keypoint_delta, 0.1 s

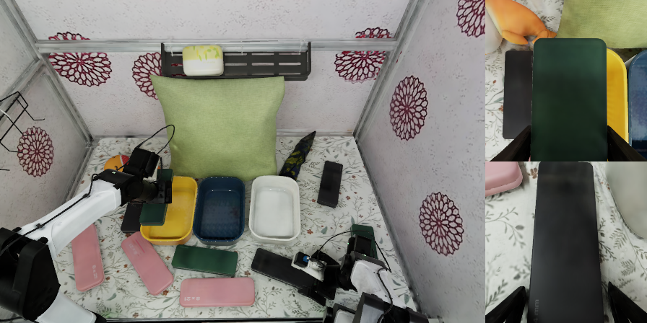R 187 858 267, -55 80 25, 35 -5 93, 86. L -267 739 480, 3 88 47, 100 -3 0, 70. Camera 878, 0 77 64, 100 0 0

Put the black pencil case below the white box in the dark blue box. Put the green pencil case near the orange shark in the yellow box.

R495488493497497484502509492 L507506503452505498534500496
